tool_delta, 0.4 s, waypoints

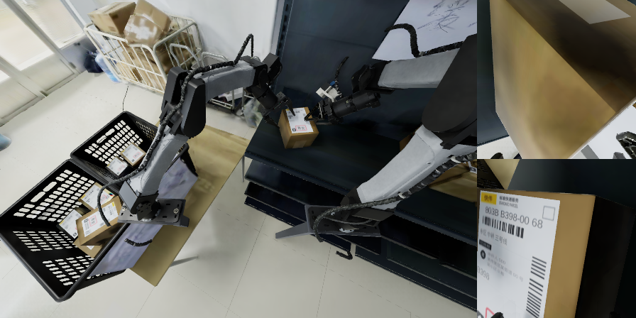R 271 464 422, -63 75 19, 78 59 21, 64. L 167 461 425, 68 68 -29, 73 -59 33, 69. Camera 552, -3 88 48, 100 3 0

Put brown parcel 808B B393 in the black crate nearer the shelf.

R500500500500500500499 L509500511497498504501
